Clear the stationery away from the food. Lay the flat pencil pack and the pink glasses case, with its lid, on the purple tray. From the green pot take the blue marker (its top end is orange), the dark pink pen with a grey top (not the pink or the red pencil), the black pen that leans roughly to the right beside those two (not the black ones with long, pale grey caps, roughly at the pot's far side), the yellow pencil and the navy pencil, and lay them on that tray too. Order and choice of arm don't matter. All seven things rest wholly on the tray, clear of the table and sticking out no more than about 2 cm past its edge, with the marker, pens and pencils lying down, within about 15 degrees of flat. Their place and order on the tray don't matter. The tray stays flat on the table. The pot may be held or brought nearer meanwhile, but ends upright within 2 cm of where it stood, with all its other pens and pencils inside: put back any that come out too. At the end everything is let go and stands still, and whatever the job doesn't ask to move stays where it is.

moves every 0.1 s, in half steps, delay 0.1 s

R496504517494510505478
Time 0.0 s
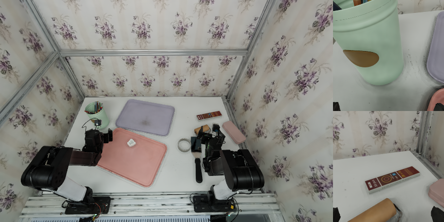C549 R565686374517514598598503483090 L402695380476535591597519518089

R491508532487520509478
R489512550481532514488
R494520556475542520500
R501536552468550521500
R506548546462552520500
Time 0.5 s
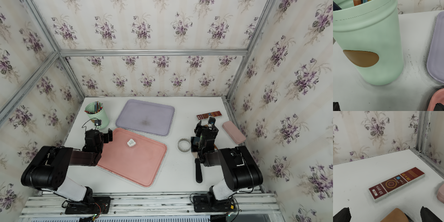C549 R560684384526520594596508472068 L402695380476535591597519518089

R506552540461554519500
R508554536461554519500
R505552533461554519500
R504552529459552517500
R501550526461552516500
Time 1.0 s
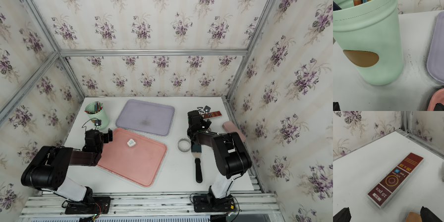C549 R557687398545541579583514445068 L402695380476535591597519518089

R500550521461552516500
R502550517459552515500
R502546511458550513500
R508540491466538506500
R510536481467534505500
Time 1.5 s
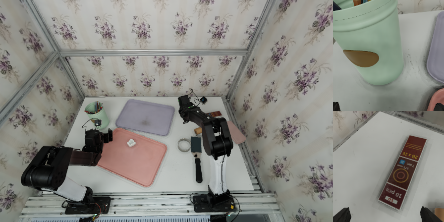C549 R554691413556560557563514424068 L402695380476535591597519518089

R510534475467530502500
R505526493471528504500
R505526490473524503500
R508526476476518500500
R509524474477516499500
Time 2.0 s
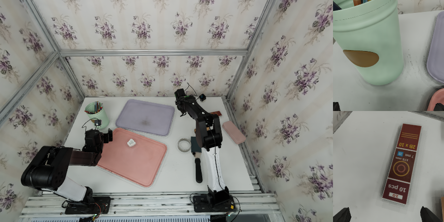C549 R552693416560568542550509414068 L402695380476535591597519518089

R508522479479514500500
R503520492482514500500
R505522493480516502500
R508522488479516500500
R513522478479512497500
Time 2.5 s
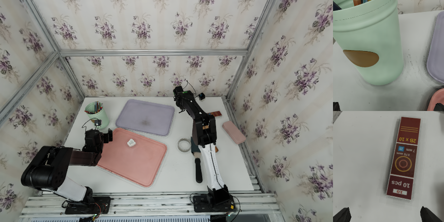C549 R550694420559572535544508410068 L402695380476535591597519518089

R516522467479508495500
R516518464481506493500
R514514474485504495500
R513514478488504495500
R512514484490504495500
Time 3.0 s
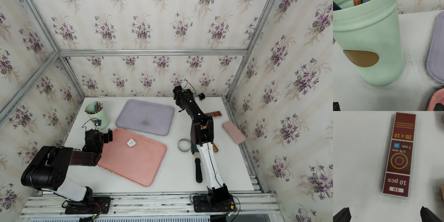C549 R551695418560574530541503409068 L402695380476535591597519518089

R512512487492504497500
R509508492495502497500
R506502495
hold
hold
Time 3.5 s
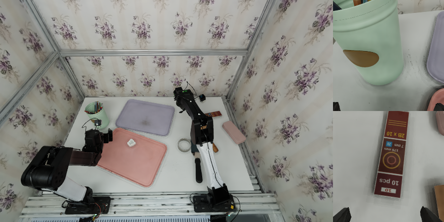C549 R552697416561575526540499408068 L402695380476535591597519518089

hold
hold
R514516504501502499500
R528534507501506499500
R545550514504508499500
R555554520507510499500
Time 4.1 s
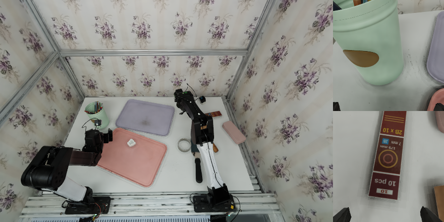C549 R553701415562575523539496408068 L402695380476535591597519518089

R547552520506508500500
R542546527508504501500
R539552529506500500500
R534556523
R530550522
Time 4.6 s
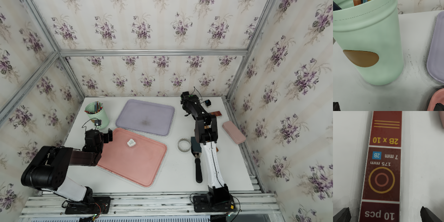C549 R564710418563574521532499405068 L402695380476535591597519518089

R517536517
R506524513500494500500
R498516510500494500500
R497514505
R496510504499496499491
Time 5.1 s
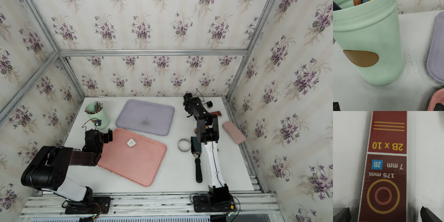C549 R568715420564574522532500405068 L402695380476535591597519518089

R496508504499496499491
R497508503497496500482
R500508500497498500482
R500508500497498500482
R499508499497500500482
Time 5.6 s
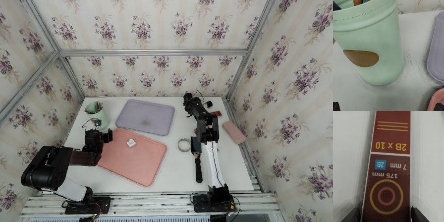C549 R568715420563574523534500406048 L402695380476535591597519518089

R499508499499500501491
R500506497499500501491
R501488499500500500491
R499470499
R499444499
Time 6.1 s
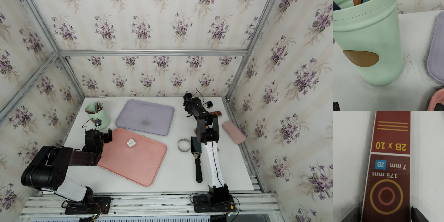C549 R568715420563574523534500406048 L402695380476535591597519518089

R499420499
R501412501
R501418499
R500444494
R501460492
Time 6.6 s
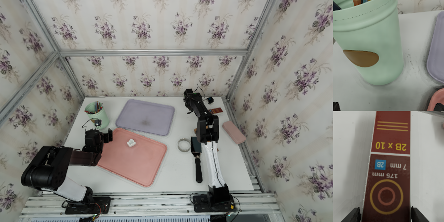C549 R568706421563574523534500406048 L402695380476535591597519518089

R502470496
R501474499
R501472501
R500472503
R498474504
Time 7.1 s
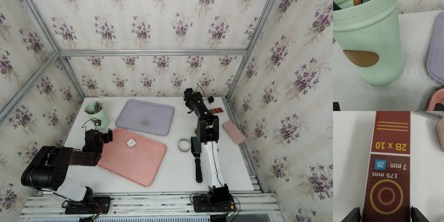C549 R568705420564574521534497406048 L402695380476535591597519518089

R498478504
R500482503
R501486501
R500488500
R500488500
R499488501
R500488500
R500488500
R501490501
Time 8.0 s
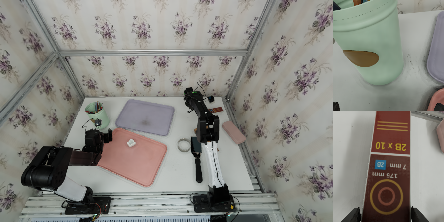C549 R568703420563574522534498406048 L402695380476535591597519518089

R500492500
hold
hold
R501506499
hold
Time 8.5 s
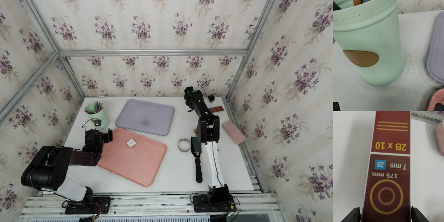C549 R568701420563574522534499406048 L402695380476535591597519518089

hold
hold
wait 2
R479492503500486500490
R457484503500474500490
R433476506500460500490
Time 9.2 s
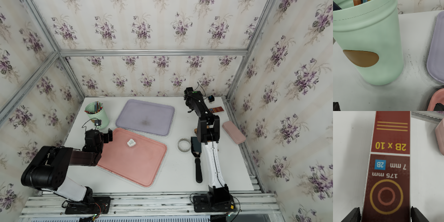C549 R568702419563574523535498407048 L402695380476535591597519518089

R410466516504448502490
R399468522504442502490
R401474524503442503490
R406478527503442503490
R406482524501442501490
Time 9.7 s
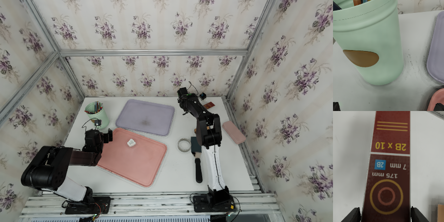C549 R553696418554574540561498421048 L402695380476535591597519518089

R407480521501440501490
R401476521503440503490
R399474522503438503490
R397474522503438503490
R398478521503438503490
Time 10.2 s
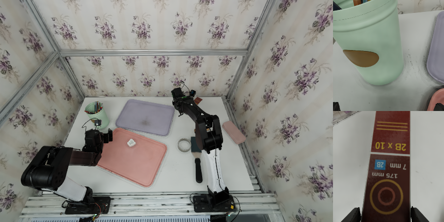C549 R539692418540575553582497443048 L402695380476535591597519518089

R396484518503438503490
R394488516503438503490
R394490516503438503490
R391492516504436504490
R392496513504436504490
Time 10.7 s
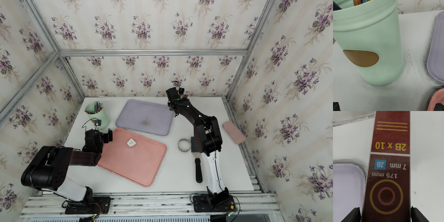C549 R522689419517576563597497477048 L402695380476535591597519518089

R390500512504436504490
R389502513504436504490
R386508513505436506490
R384514514505436506490
R383520519505434506490
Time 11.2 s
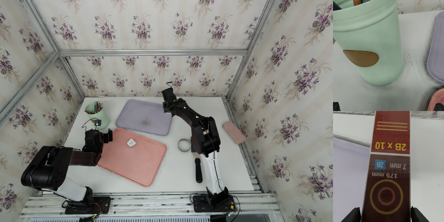C549 R506689418495577564599498511048 L402695380476535591597519518089

R381528520505434506490
R379540517502434506490
R380544513501434504490
R380544510501434504490
R382542503500432503490
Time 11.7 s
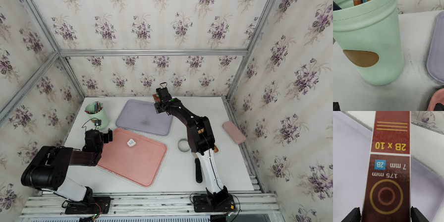C549 R490691421473575560590498543048 L402695380476535591597519518089

R385548497498432504490
R387554493497432503490
R404580489496442501490
R423606483493452501490
R447598480493466501490
